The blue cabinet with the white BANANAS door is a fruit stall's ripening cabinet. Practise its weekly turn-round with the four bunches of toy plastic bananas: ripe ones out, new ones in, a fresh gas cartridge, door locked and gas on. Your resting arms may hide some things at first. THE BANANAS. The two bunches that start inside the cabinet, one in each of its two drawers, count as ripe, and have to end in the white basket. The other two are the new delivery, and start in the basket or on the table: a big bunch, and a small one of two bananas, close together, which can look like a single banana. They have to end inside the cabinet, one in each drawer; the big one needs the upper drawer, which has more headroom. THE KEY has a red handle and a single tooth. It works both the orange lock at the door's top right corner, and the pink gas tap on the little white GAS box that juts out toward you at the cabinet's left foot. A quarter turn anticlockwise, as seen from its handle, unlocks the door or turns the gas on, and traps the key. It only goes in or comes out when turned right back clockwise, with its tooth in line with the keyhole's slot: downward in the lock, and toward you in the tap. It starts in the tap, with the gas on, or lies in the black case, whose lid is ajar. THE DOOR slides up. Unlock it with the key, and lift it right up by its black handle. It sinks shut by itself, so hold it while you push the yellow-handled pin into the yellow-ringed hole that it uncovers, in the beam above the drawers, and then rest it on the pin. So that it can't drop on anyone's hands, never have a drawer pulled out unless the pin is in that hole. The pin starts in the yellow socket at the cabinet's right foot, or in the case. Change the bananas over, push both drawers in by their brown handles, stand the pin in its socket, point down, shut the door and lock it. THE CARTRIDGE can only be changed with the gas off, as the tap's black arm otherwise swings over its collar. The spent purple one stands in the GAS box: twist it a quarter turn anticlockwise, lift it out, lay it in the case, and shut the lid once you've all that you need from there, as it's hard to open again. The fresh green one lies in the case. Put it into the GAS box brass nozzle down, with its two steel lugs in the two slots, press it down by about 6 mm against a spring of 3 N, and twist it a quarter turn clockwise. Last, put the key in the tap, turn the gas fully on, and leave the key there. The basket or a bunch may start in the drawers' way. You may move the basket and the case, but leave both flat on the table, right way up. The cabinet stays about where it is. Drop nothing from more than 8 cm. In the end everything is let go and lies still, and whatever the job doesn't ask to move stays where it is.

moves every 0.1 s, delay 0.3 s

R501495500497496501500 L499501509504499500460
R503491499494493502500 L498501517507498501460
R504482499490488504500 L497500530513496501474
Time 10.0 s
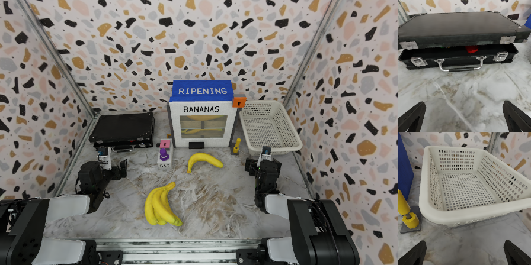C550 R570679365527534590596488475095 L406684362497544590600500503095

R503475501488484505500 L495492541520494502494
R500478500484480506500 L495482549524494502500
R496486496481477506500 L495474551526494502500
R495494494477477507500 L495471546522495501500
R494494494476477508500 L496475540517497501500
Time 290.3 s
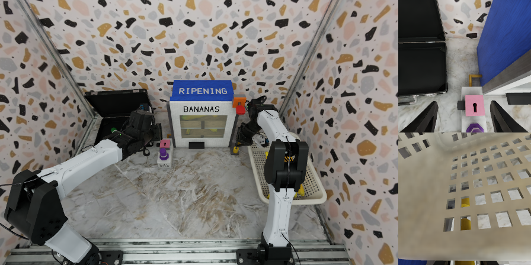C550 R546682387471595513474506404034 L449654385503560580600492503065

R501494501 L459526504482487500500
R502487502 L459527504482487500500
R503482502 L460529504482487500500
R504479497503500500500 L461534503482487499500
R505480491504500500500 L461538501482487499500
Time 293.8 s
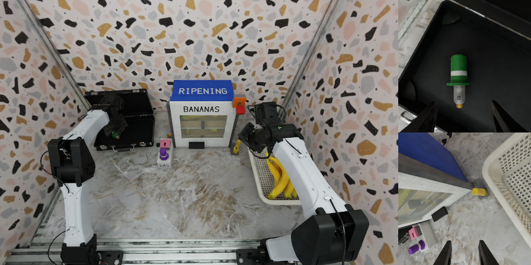C550 R541646366486580558579545457034 L394684405469587538582504558065

R499474503520482480500 L500512492495499500500
R499474504520482480500 L500512492495499500500
R499474504520482480500 L500512492495499500500
R499475503520482480500 L500512492495499500500
R499474503520483480500 L500512492495499500500
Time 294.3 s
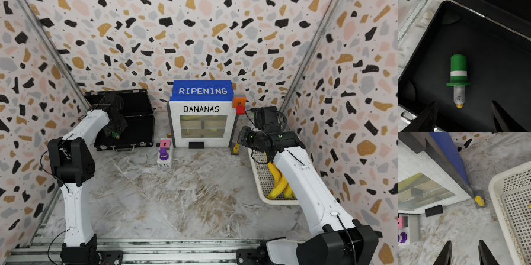C550 R540644364489574567594530482034 L394684405469587538582504558065

R499473502520484479500 L500512493495499500500
R498472502520485479500 L500510494496500500500
R498472502520485478500 L500506496
R499472502520486478500 L500502498
R499472502520487477500
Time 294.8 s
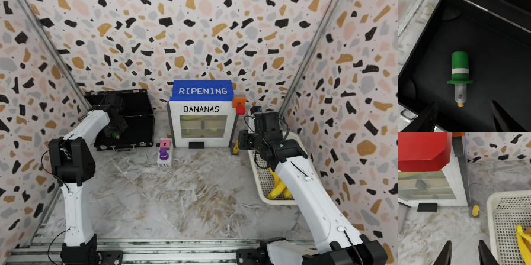C550 R540641362491566575600508505034 L394686403469588535581506558065

R499471502520488477500
R499471501520488477500
R500471501521489477500
R500471501521489478500
R499470501520489478500
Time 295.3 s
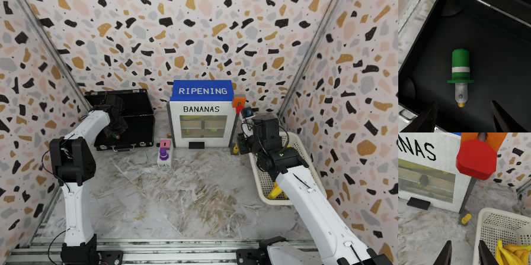C550 R540637361493557582595480522034 L394686403469589534581506558065

R499469502520489478500
R499473502517492484500
R499474501517493483500
R498474501517493482500
R498474501519492479500
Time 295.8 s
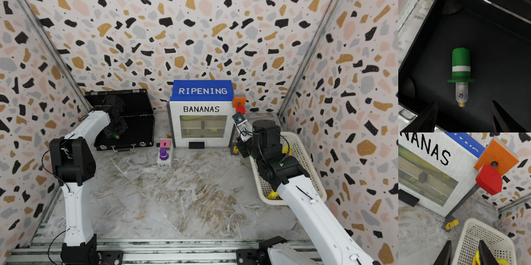C550 R541634361495547588582452530034 L394687403469589534581507558065

R499473502519492478500
R500475502517495484500
R500476502514497491500
R500478501512499496500
R501480500510499499500
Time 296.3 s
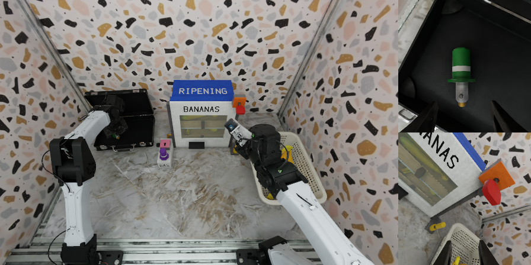C550 R541632361496538592564430532034 L394687402469589534581507558065

R500481499509499500500
R500482499508499501500
R500483499508500502500
R500483499508500502500
R500483499508500502500
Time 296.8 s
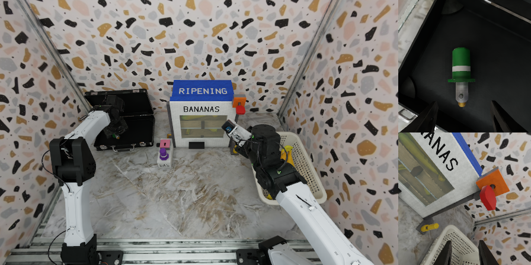C550 R541630362497535594559425530034 L394687402469589534581507558065

R501483499508500502500
R500483499508499502500
R500483499508499502500
R500483499508499502500
R500483499508499502500
R500483499508499502500
R500485500507499502500
R499489501505499502500
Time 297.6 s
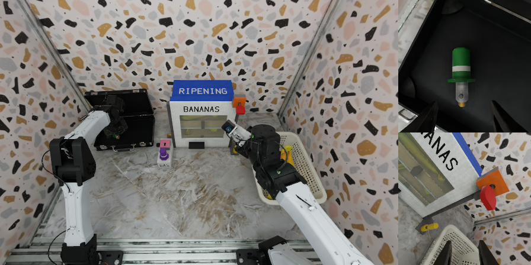C550 R541630362497535594558424530034 L394687402469589533581507558065

R499495502503500501500
R499499501
hold
hold
hold
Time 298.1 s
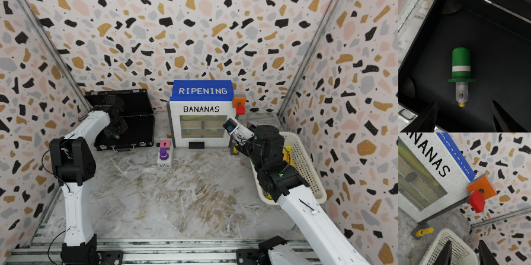C550 R541626362496529596559424525034 L394687402469589533581507558065

hold
R499498501503499493500
R498496501506497486500
R498494502509497480500
R498492503511498477500
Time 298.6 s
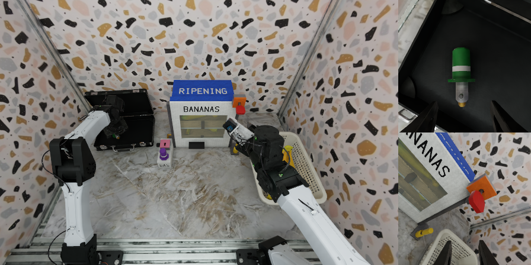C550 R541626362496528596559423525034 L394687402469589533581507558065

R498489504512498475500
R499488504513499475500
R500487504513499475500
R500487504513499474500
R499486505514499474500
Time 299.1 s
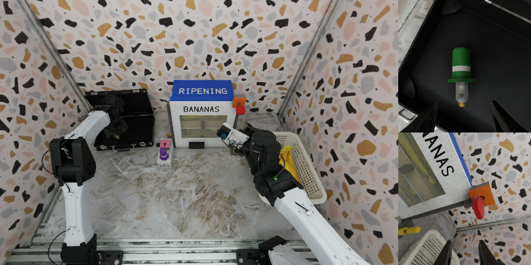C550 R541626363497520598538410520034 L394687402469589533581507558065

R498486506514499474500
R498489510510499481500
R498491513507500488500
R498494515504500493500
R498495511503500496500
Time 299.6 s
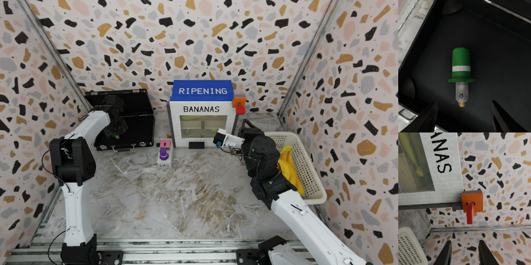C550 R542622366498507600508401507034 L394687402469589533581507558065

R500494510502500498500
R500491510
R500492512502500499500
R499491513
R499490511
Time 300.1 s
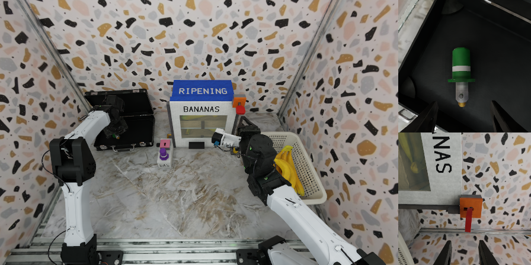C550 R542622369498504600499400504034 L394687402469589533581507558065

R499489507
R499489505
R499489504
R499490504
R499490504
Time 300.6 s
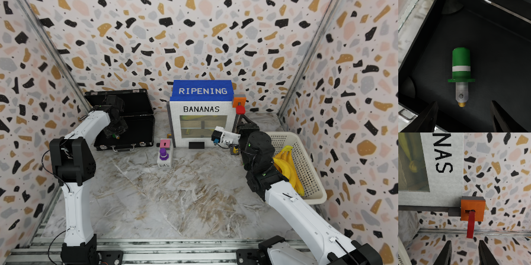C550 R542623372499504600498400504034 L394687402469589533581507558065

R499490504
R500491504
R499491504
R499491504
R499491504
R500491504
R500491504
R500491504
R500491504
R499491504
R499493503
R499497502
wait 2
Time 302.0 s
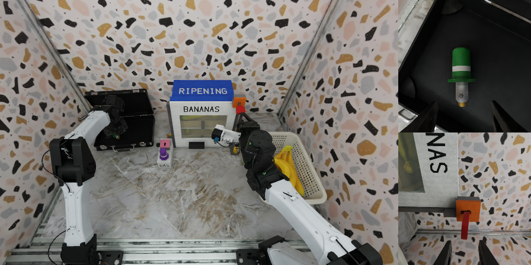C550 R542621373498502600498400502034 L394687402469589533581507558065

hold
R501500511
R502500520
R502500523
R500499521
R499497517
R499496516
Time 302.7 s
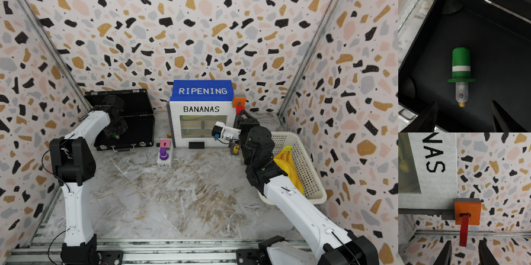C550 R543621377499503600498400503034 L394687402469589533581507558065

R499497511
R499498506
R499498501501499500474
R500497500501500500474
R500498500501500500487
